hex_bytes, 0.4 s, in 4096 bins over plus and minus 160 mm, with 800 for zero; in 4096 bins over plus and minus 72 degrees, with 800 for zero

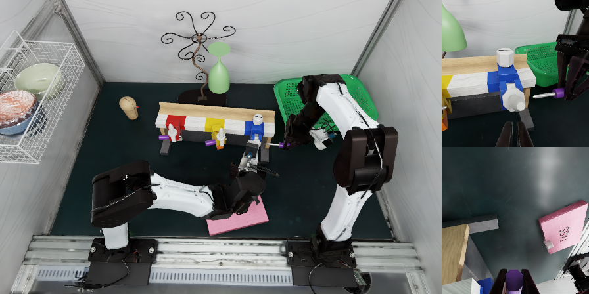R 219 704 464, -32 94 -16, -14 -21 -97, 15. L 102 674 406, 31 18 94, 95 -4 -30, 7. Camera 861, 0 84 54, 100 0 0

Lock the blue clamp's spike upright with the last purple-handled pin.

7A77FA8278057FA804FFF8047F88417FA802806EB4
